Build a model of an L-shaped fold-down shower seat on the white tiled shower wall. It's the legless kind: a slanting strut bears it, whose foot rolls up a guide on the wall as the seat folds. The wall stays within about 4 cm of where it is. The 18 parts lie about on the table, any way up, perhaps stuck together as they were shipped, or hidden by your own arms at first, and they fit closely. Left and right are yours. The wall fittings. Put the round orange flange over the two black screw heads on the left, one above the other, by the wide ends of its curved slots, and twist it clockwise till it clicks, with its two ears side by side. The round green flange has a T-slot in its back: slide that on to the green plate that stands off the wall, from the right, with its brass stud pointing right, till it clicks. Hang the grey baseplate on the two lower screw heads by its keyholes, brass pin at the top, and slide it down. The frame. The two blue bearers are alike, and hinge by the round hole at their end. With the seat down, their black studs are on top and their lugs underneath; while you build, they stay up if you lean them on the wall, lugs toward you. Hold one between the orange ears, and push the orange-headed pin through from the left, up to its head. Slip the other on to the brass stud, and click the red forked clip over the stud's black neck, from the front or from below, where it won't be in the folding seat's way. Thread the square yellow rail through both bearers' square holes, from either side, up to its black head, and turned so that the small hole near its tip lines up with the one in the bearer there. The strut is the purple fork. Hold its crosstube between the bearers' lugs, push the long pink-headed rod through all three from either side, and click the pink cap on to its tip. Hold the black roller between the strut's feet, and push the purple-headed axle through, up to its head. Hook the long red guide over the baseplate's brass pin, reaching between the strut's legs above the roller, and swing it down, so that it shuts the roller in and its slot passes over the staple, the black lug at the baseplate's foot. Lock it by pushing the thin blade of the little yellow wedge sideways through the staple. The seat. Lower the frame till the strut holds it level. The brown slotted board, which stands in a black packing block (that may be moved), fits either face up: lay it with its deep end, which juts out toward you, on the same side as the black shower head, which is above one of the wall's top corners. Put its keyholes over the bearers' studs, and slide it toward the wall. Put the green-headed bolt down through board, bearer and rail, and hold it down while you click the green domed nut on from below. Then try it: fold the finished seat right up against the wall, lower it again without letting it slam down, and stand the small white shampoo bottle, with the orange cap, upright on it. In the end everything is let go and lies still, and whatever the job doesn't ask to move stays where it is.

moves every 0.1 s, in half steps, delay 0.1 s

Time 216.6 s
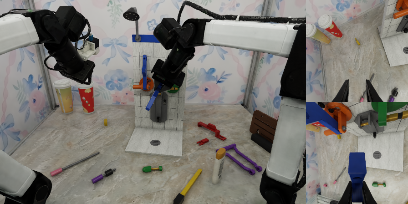C523 R506555408466580549589544490014 L442548401502573568593524471025

R567462550528512471490 L463518476474486485500
R574456555529512469490 L461516469474482482500
R578454556530512465490 L463514463473482479500
R569462549526512470490 L471510469478484483500
R574466551527514465490 L473510463476482481500
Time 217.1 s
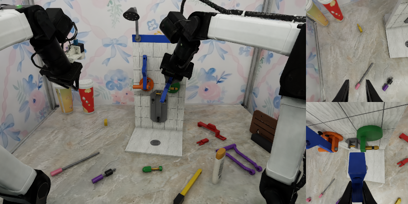C523 R517550416482577561595529492014 L432552396499583556598512484025

R578468553528514464490 L475510460476482479500
R570470547525514469490 L476506466480482480500
R567472548523514470490 L489502479487490484500
R559474544524514473490 L506498489491500488500
R555476543523514474490 L507494498496502492500
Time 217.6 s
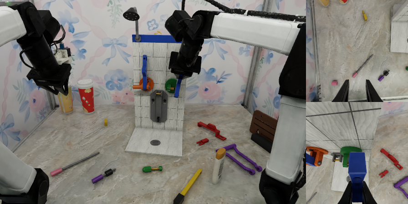C523 R527548422497573569599512491014 L428554390501588547600503492025

R552480541522514479490 L504494501498502493500
R542486533516512482490 L503492502
R526490528514510486490 L503492502
R511488524513510490490 L503494502
R503490522512510491490
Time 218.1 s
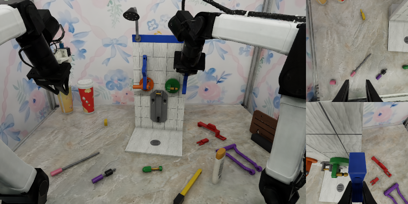C523 R532546426505568573599503490014 L428553390503589546600501492025

R496492525511510493490
R490492525511510493490
R486494524511508493490
R491494521509508495490
R498494519508508496490
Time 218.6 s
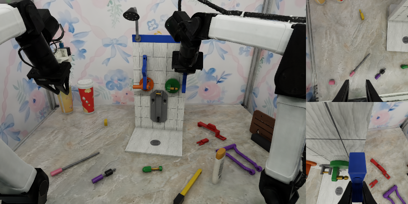C523 R530546427508567574599500489014 L428553390504589546600500492025

R501490518510508497490
R501492518508508499490
R501494518507508498490
R501492518507508498490
R500494516507508498490
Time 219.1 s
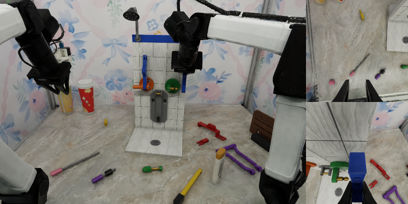C523 R530546428510565575599499488014 L428553390504589546600500492025

R501496508506506499490
R500498503
hold
hold
hold
